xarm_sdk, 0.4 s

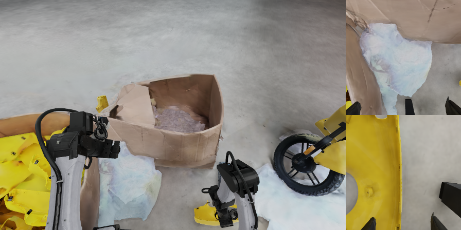R 154 -259 147, -10 -31 -94, -98 -13 14, 57. L 279 309 621, 46 -1 -89, -1 -100 1, 92. Camera -41 24 1194, 67 4 -74, 6 -100 0
right.set_servo_cartesian([153.6, -258.7, 147.4, 171.4, -17.1, -79.9])
right.set_gripper_position(526)
left.set_servo_cartesian([278.7, 308.6, 621.1, 179.6, -27.6, -0.1])
left.set_gripper_position(850)

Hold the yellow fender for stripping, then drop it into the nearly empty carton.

right.set_servo_cartesian([156.4, -255.4, 127.2, 172.2, -17.1, -80.2])
right.set_gripper_position(477)
